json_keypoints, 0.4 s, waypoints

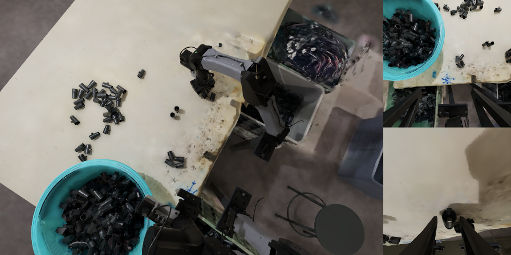R 398 -235 24, -19 15 -97, -55 -84 -2, 42. L 271 228 316, 45 -2 -89, -2 -100 1, 92. Camera 288 80 848, 9 -15 -98, -87 -50 0
{"right": {"points": [421.1, -252.2, 140.1, 414.7, -209.0, 24.2, 380.8, -260.6, 23.3]}, "left": {"points": [216.4, 230.3, 422.8, 269.9, 172.5, 316.3, 271.9, 284.5, 315.4]}}

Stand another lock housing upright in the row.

{"right": {"points": [421.6, -251.8, 135.0, 413.6, -209.7, 18.8, 380.5, -260.8, 18.5]}, "left": {"points": [216.3, 230.2, 422.9, 269.8, 172.4, 316.5, 271.9, 284.3, 315.5]}}
